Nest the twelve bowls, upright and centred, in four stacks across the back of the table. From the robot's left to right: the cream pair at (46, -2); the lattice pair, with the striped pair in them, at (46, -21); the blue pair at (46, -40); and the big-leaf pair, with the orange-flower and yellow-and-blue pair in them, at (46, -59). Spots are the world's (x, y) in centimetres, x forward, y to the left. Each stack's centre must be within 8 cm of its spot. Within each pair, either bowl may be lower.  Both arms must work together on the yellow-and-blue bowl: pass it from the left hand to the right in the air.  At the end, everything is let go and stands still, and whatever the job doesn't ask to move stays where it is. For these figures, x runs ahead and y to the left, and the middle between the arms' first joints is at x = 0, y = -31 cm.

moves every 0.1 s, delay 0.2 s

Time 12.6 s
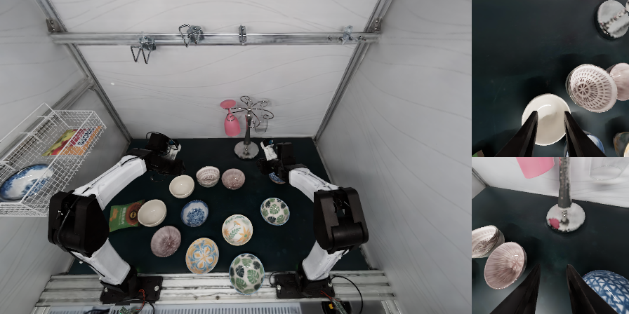C550 R522676386454563563586515548041 L437669371523590538597482483039

R468512490488487501500 L471508491504496506500
R482509489491492501500 L480500497504498504500
R489506491494495501500 L485496499504498504500
R493504494496496501500 L489494499503498503500
R495504494496497501500 L490494498502499503500
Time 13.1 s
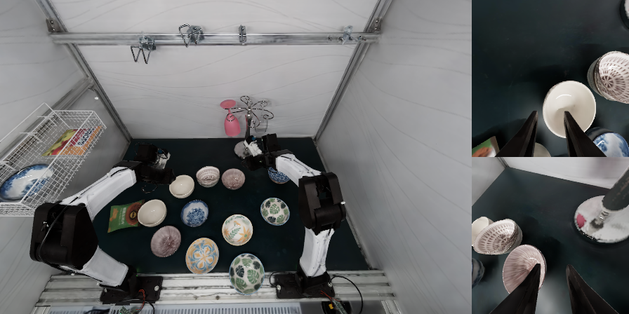C550 R508679386443570544575524561041 L427675366518590540598486488039

R495504495497497501500 L490495496501498503500
R495503496497497501500 L490496496501498503500
R495503497498498500500 L491496496500498503500
R496502498 L493499497
R497501498 L496501497
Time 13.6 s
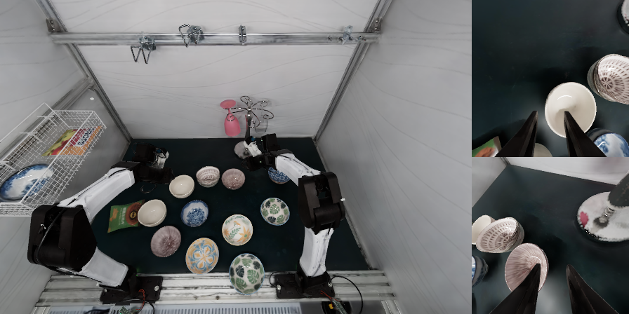C550 R508680385442570541574526562041 L426674366517589543598487488039

L498502497
L500502497
L500501498
hold
hold
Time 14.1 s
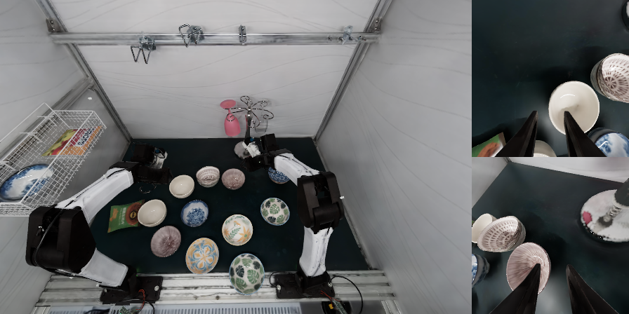C550 R507680384441571539574526562041 L424674365515589542599489489039

hold
hold
hold
L509498501501504500488
L516496501500507500488
L534492502500517501493
